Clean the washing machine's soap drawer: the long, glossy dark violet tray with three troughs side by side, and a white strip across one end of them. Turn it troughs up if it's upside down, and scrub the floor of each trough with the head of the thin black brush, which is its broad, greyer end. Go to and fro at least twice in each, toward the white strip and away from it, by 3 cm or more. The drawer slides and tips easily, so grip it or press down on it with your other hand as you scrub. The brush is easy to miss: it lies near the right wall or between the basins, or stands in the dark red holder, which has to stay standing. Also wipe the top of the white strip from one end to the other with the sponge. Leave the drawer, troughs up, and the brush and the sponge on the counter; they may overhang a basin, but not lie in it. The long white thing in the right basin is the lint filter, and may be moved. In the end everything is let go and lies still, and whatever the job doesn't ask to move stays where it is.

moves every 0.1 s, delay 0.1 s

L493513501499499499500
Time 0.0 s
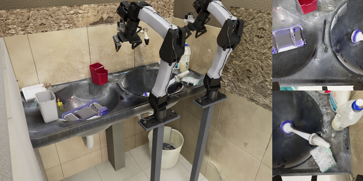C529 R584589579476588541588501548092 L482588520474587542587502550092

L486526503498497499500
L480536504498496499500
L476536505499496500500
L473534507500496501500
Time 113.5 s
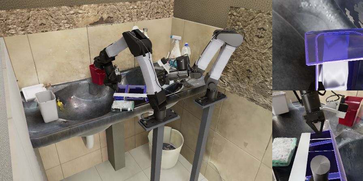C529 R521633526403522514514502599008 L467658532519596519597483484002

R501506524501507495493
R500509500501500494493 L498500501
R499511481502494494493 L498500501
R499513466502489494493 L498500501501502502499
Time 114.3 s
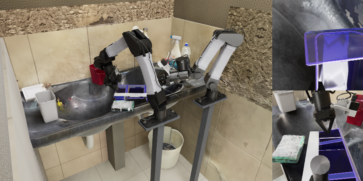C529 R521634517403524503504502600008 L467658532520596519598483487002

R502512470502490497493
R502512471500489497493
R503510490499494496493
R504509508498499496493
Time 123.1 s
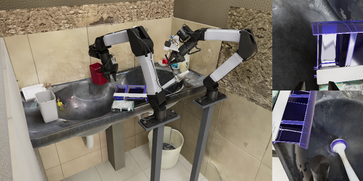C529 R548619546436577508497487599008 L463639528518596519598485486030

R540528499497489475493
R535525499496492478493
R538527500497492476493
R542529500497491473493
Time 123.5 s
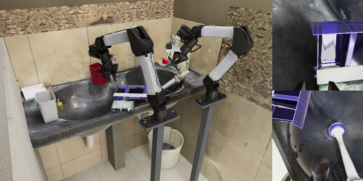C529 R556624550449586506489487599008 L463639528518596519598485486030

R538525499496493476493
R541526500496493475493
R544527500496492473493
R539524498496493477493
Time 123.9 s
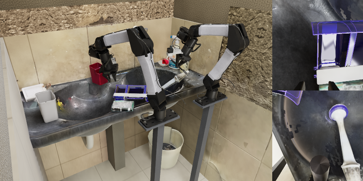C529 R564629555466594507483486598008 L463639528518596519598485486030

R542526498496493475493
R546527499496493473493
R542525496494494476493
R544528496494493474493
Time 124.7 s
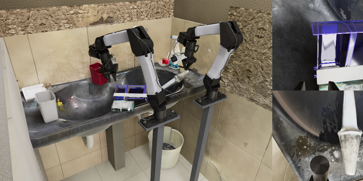C529 R582638565500599513472488595008 L463639528518596519598485486030

R543529494493494475493
R539533493494494477493
R535537494494495479493
R530547490493496482493
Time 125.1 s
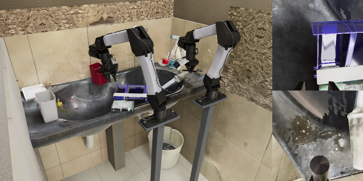C529 R590645568517598514468492594008 L463639528518596519598485486030

R523553488493497486493
R516539487494497491493
R513536488495497493493
R511536488495498494493
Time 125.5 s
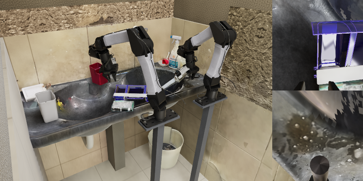C529 R593656569522596514466494594008 L463639528518596519598485486030

R513532484493498493493
R513523482492498493493
R513512483493498494493
R514510481492498493493
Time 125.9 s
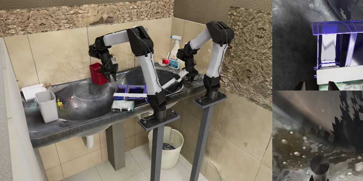C529 R592662570522596516466492594008 L463639528518596519598485486030

R515511478491499493493
R515511477491499493493
R514509479491499493521
R510506484493499495521
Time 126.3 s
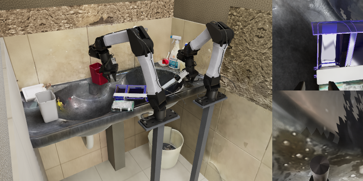C529 R594664568525596513465496594012 L463639528518596519598485486030

R507502489495499496515
R505501491496499498500
R503501494497500499500
R501500496
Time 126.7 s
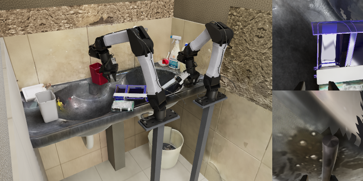C529 R596664566528596510464501593027 L463639528518596519598485486030

R496487497
R492473496
R489457498
R487444503504501502500
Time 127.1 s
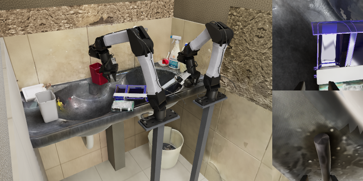C529 R596660563530595506463506593027 L463639528518596519598485486030

R490437503504502502500
R495436498502502501500
R499455496
R500473494
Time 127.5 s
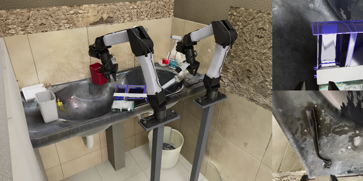C529 R593643566528596509463502593027 L463639528518596519598485486030

R500488494
R498491498502502501500
R496491502504502502500
R495491504504502503500
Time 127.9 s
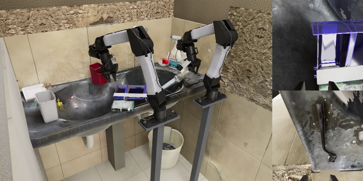C529 R595642563530595506464506593027 L463639528518596519598485486030

R495491504504502503500
R496493504504501503500
R497497502502501502500
R498499501
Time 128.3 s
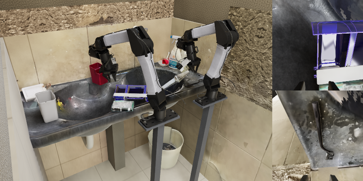C529 R594640564528595509465502594027 L463639528518596519598485486030

R498501501
R498501501
hold
hold
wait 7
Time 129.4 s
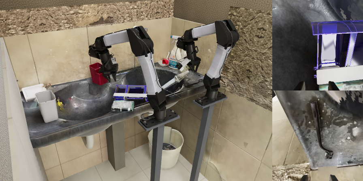C529 R594640564528595509465502594027 L463639528518596519598485486030

hold
hold
hold
hold
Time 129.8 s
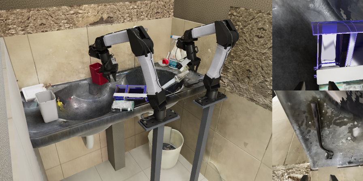C529 R594640564529595509465502594027 L463639528518596519598485486030

hold
hold
hold
hold
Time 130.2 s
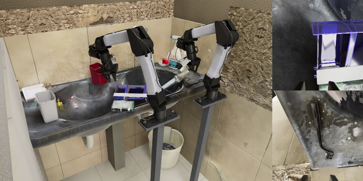C529 R594640564529595509465502594027 L463639528518596519598485486030

done
